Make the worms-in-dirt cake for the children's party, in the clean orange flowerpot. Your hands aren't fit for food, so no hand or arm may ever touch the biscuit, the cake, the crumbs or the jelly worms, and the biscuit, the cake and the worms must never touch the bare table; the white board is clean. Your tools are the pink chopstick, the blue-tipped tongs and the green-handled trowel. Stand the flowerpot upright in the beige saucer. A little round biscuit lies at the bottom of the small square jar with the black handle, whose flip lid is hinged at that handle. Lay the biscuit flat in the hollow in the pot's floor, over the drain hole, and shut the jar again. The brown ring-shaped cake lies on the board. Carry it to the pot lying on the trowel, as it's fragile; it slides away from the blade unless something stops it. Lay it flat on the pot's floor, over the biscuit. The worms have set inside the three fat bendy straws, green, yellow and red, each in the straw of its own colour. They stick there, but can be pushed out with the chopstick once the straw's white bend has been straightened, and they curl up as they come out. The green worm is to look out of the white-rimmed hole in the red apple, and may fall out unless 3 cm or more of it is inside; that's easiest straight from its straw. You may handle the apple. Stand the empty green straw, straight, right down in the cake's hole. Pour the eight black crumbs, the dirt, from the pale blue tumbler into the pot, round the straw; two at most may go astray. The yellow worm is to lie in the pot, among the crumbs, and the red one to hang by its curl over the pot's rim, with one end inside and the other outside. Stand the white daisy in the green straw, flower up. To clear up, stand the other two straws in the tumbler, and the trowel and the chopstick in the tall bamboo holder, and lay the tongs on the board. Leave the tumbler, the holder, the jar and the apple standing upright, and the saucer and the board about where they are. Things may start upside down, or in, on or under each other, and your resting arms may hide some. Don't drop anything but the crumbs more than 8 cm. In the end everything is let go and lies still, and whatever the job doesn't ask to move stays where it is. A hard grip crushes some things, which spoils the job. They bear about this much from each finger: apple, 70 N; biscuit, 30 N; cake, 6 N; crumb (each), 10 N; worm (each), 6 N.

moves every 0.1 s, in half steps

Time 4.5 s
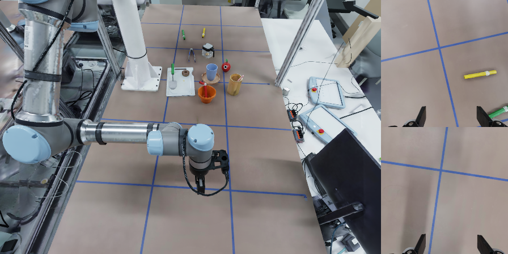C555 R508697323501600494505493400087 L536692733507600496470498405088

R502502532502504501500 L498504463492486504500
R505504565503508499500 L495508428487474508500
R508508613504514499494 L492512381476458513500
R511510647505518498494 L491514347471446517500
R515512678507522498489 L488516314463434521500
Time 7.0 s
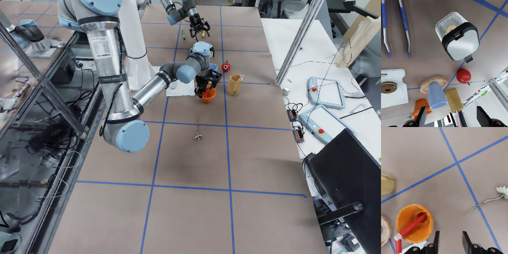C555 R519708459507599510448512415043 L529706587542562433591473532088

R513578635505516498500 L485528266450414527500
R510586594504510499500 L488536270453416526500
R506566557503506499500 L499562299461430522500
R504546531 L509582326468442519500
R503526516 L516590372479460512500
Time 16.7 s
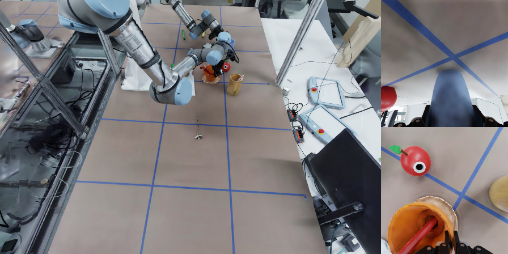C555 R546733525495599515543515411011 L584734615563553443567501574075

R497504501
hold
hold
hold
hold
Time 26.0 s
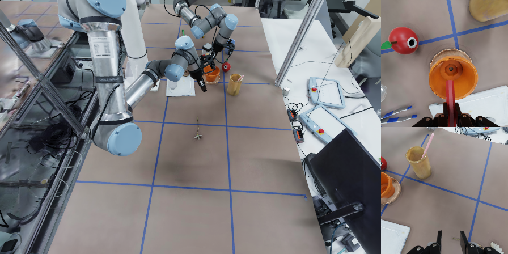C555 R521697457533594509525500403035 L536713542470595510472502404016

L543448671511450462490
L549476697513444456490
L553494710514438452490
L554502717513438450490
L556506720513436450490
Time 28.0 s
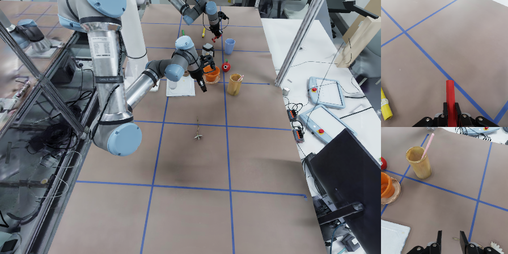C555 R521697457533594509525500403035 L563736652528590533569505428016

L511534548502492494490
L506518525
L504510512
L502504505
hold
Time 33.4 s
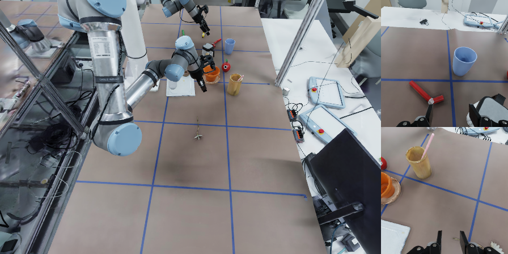C555 R521697457533594509525500403035 L541716634563576485486493401069

L410448418496604469515
L417470415496600469515
L427490411498598470514
L455520423498576476508
L480544436500552483507
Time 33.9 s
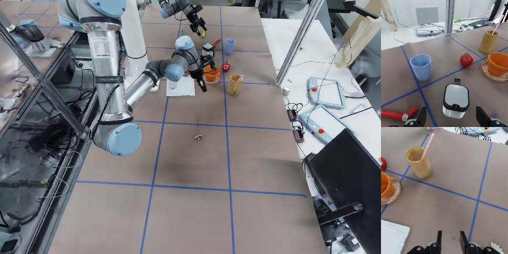C555 R521697457533594509525500403035 L530713621558566453439497421087

L494542456499530489500
L500534470499516496500
L501520484499508497500
L499512491
L499506496
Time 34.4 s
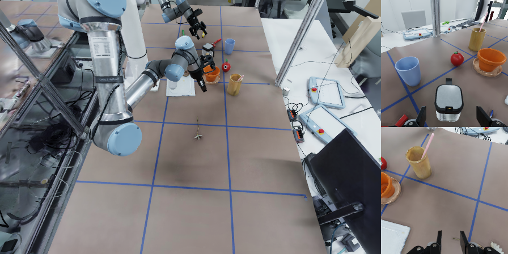C555 R521697457533594509525500403035 L530717617556564447432499427087

L499504497
hold
hold
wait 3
L511510493500502500500
L520522486500504500500
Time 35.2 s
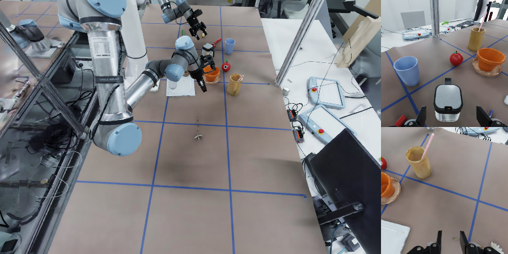C555 R521697457533594509525500403035 L530718616555564447431499428087

L531534477
L540542469500506500500
L539542467
L536538468
L533536471
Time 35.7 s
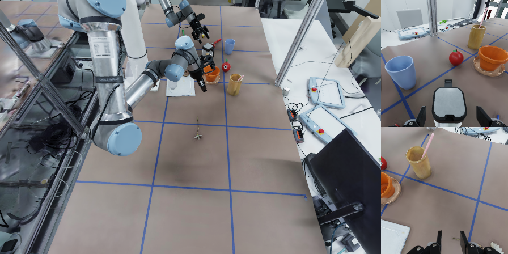C555 R521697457533594509525500403035 L535724612554564445429499429087

L531532472
L530532474
L528530474
L522522480
L515514488
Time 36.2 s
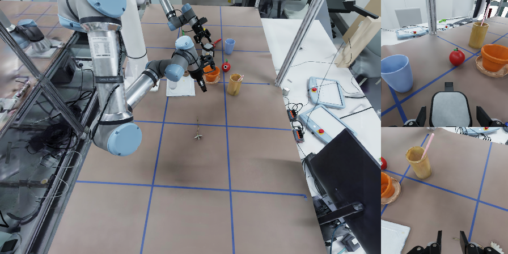C555 R521697457533594509525500403035 L539728608553564445429499430087

L511508493
L507504498
L504500499
hold
hold
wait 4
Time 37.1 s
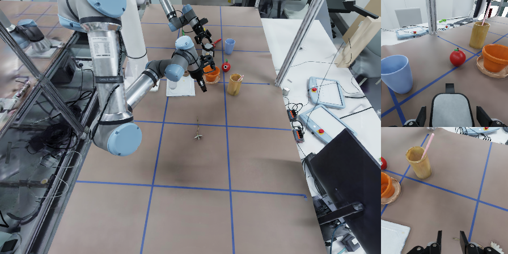C555 R521697457533594509525500403035 L540729608554564445429499430087

L500500500500500500473
L500500500500500500473
L500500500500500500473
hold
L500500500500500500487
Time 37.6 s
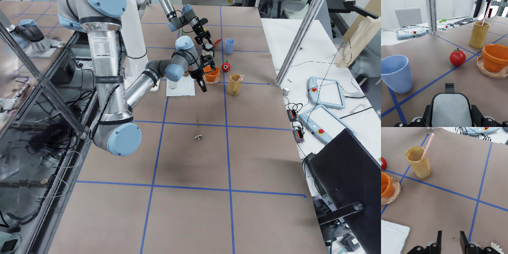C555 R521697457533594509525500403035 L540729608554564445429499430073

L500500500500500500487
L500500500500500500487
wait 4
L500496500509500510490
L501490498519500519490
L501484498532500530490
L501478498540500539490
L503476499546500545490
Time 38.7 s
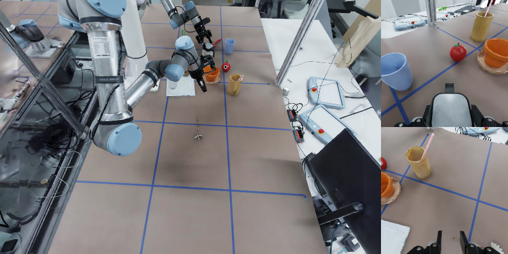C555 R521697457533594509525500403035 L540727607546575453429499430073

L503474497549500549490
L505472498551500549490
L506472496550500551490
L506472494552500552490
L507472492550498551490
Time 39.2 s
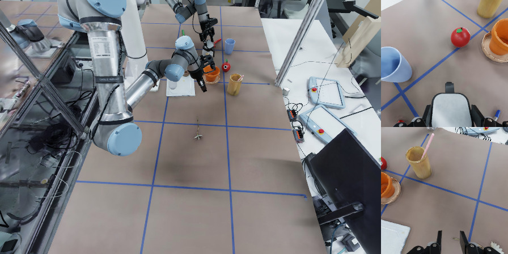C555 R521697457533594509525500403035 L541724606524594475429500430073

L508472490550498551490
L510474491550498551490
L510474489550500551490
L513476487550500551490
L513478486552500552490
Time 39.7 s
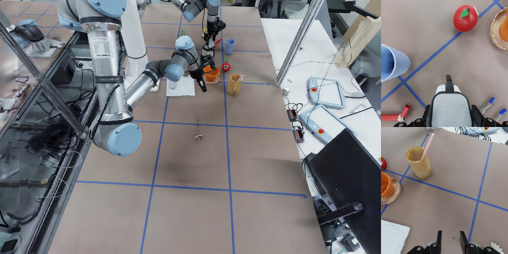C555 R521697457533594509525500403035 L543721605498600502429500430073

L514480484552500552490
L515484482552500552490
L515486482550498551490
L515488482550498551490
L515488480550498551490
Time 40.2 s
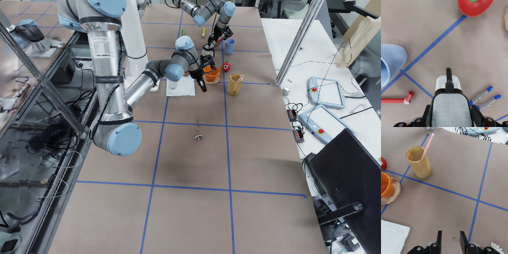C555 R521697457533594509525500403035 L545720603472592528429500430073

L515492480550500551490
L515494480550500551490
L515498482549500549490
L513502481546500545490
L507502486535500533490
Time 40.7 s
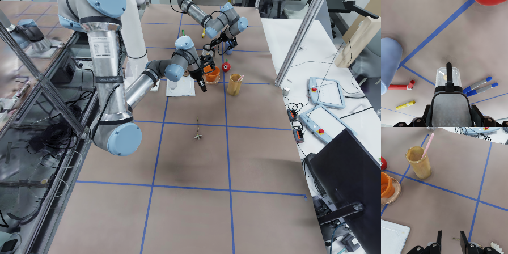C555 R521697457533594509525500403035 L548720600451572549429500429073

L503500491522500522490
L500500494513500513490
L498500495506500506490
hold
hold
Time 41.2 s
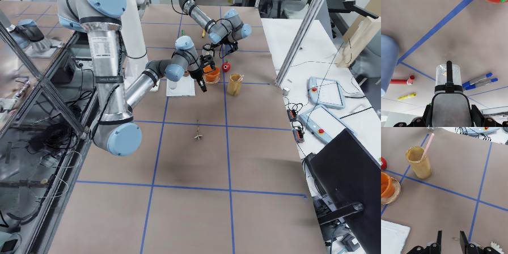C555 R521697457533594509525500403035 L549720599446564554429501429073

hold
hold
hold
hold
hold
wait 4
